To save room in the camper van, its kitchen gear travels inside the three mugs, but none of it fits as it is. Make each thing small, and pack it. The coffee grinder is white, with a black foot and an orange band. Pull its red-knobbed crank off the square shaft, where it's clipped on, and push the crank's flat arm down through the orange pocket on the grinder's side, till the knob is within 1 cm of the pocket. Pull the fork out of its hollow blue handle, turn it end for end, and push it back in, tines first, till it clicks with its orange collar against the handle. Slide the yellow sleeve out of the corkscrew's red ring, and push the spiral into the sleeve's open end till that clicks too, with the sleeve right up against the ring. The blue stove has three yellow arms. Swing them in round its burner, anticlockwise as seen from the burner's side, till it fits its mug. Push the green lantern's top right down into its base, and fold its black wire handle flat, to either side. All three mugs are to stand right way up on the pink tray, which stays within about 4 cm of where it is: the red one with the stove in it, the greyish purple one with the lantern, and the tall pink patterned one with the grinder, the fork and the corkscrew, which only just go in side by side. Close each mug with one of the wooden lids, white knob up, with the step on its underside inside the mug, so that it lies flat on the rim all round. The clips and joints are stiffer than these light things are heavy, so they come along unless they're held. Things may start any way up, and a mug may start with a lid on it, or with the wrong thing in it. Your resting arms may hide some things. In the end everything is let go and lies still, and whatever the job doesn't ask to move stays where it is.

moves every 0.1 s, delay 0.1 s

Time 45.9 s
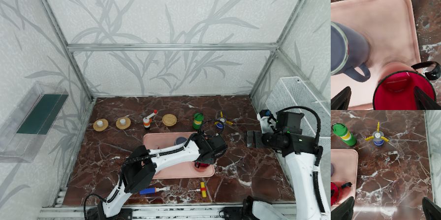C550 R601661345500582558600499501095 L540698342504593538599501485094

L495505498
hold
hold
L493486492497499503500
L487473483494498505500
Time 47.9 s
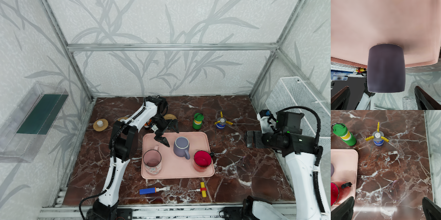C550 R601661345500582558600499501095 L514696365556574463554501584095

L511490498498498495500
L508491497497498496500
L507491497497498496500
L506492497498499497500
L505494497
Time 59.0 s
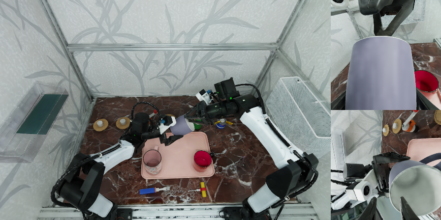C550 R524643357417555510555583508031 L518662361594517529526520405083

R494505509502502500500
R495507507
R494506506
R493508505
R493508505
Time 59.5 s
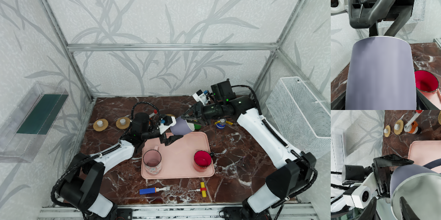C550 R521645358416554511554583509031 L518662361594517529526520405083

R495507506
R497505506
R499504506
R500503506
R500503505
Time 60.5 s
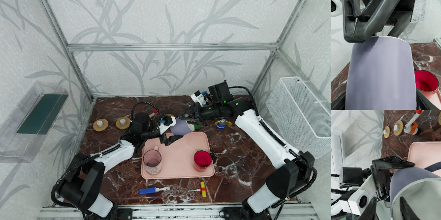C550 R519646359417554513555583509031 L518662361594517529526519405083

R500502502
R500502501
R500502501
R500502501
R500502501
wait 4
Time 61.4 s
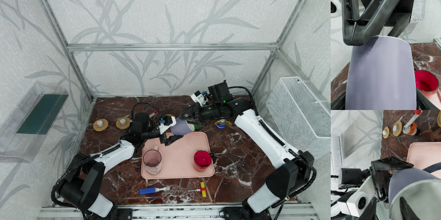C550 R519647359417554513556583509031 L518662361594517529526519405083

hold
R500500500500499500469
R500500500500499500469
R500499500500499500488
R499498499498500500495
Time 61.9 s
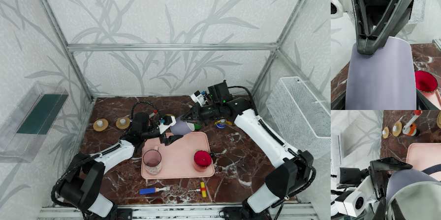C550 R519647360417555513556582511006 L518662361594517529526518405083

R499498499498501500495
R499498499498501500495
R500498499
R500498499
R500498499
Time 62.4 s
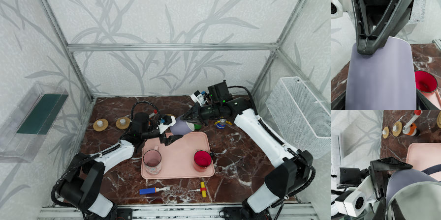C550 R519647360417555513556582510006 L518662361594517529526518405083

R500498499
R500498499
R500498499
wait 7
L500502500501500501514
L500501500501500501514
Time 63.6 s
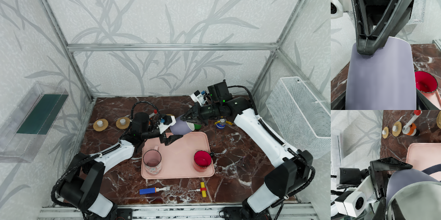C550 R519647360417555513556582510006 L518662361594516529526518405083

L500502500501500501513
R498497500505496501495 L499504499494500500500
R498495499507494502495 L500504499492499499500
R497495499507494502495 L499504499491499499500
R514496492507492495495 L486503491490501499500
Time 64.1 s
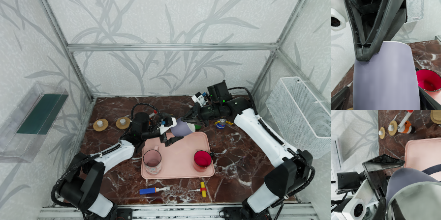C550 R520648360419557513558582501006 L518661361594516529525527407096

R530497485506491489495 L472502484490503500500
R530506487513488475495 L453508482486498502500
R525521491519486463495 L439515484481491505500
R502548487523480456495 L437520484474483508500
R483568484523475453495 L441523481468477510500
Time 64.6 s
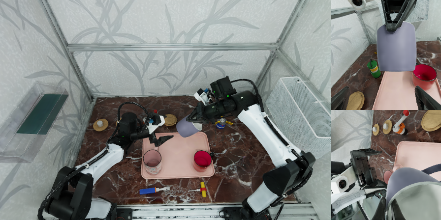C550 R525647357429570513571568520006 L503658360591518537533520408096

R475580483521473454495 L443527483463470513500
R475584489520473457495 L441532487459464514500
R483583496519476461495 L439531493458460516500
R486579501519477466495 L437526496460457516500
R495568506518482474495 L438521497463459516500
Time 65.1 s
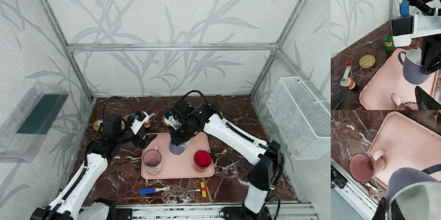C550 R510675344466594505577525558006 L482658358567544560566501425096

R501560509516485479495 L439518497466461516500
R508537513513491486495 L441519499470466514500
R509519517511496490495 L443522499473471512500
R509507516510498494495 L459524493479480508500
R509504513509499494495 L477521489484489504500
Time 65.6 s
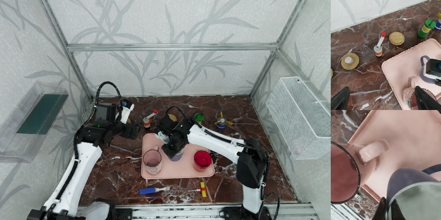C550 R508692342480598508570508571006 L463655362532568566591499458096

R511504511507499494495 L492517488489495501500
R512505510507499493495 L498513491492498499500
R511505508506499494495 L499510493494498499500
R509504506504500495495 L500509494494499498500
R506501505503500497495 L500508495495499498500
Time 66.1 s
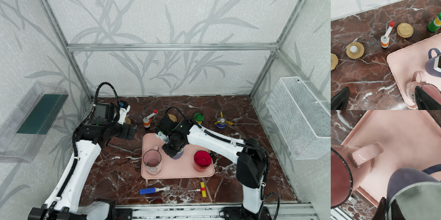C550 R509693344483598513569503572006 L457659360523575562594499466096

R503499503 L500506497496499499500
R502499502 L501503498
hold
hold
hold
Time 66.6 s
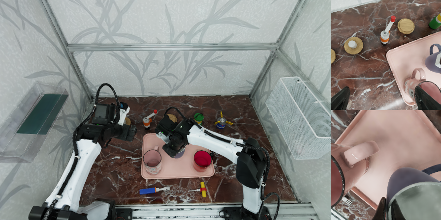C550 R510694345485598515569499572006 L457661359522578558595497468096

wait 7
R500500500
R501502501500499501495
hold
hold
R499503500
R499507500
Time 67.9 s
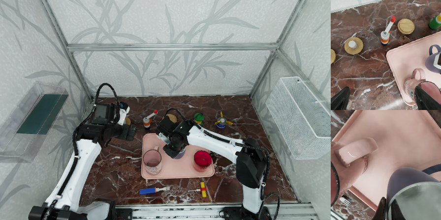C550 R510695345486598515569499573006 L457661359522578559595497468096

R499510500
R499509500
R497507501
R497505502
R497505501
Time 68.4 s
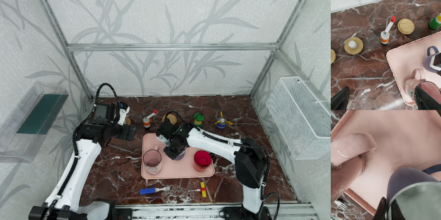C550 R511700345486598515568499573006 L457661359522578559595497468096

R498506501
R499508500
R499507500
R499504500
R498501501
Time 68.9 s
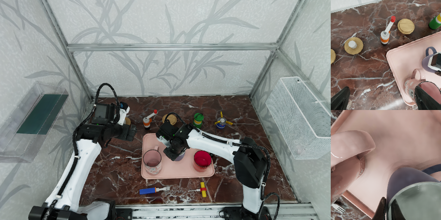C550 R511702345485598515568499573005 L457661359522578559595497468096

R498501500
hold
hold
hold
R499501500500499500519 L500500500500500500466
R500501500500499500519 L500500500500500500466
